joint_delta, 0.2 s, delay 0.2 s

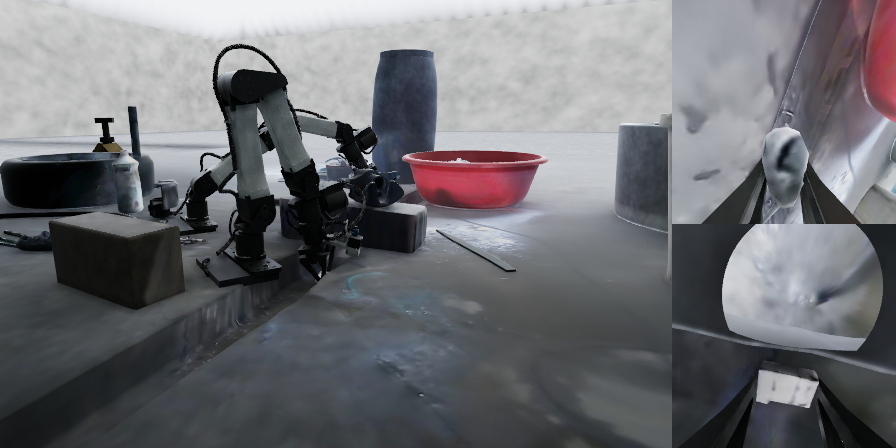R joints 4 83 16 -11 5 49, 188 -229 17, 21 -7 -98, -70 -71 -10, 56. L joints -6 147 136 -50 6 -66, 605 154 135, 46 -15 -87, 73 -49 47, 30. Camera -331 -1163 394, 50 84 -23, 86 -51 -1

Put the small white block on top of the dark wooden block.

R517390521370497517496 L500500500500500500470
